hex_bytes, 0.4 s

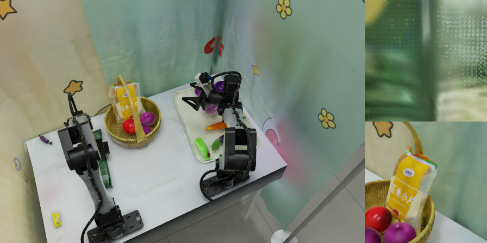R 19 920 816, -91 13 39, 39 0 92, 79. L -379 1150 640, 3 100 -8, 95 0 32, 93. Camera 1164, -1 81 59, 100 1 0

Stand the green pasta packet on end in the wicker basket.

8008008008008008002787FB8027FD7F68027F96EF
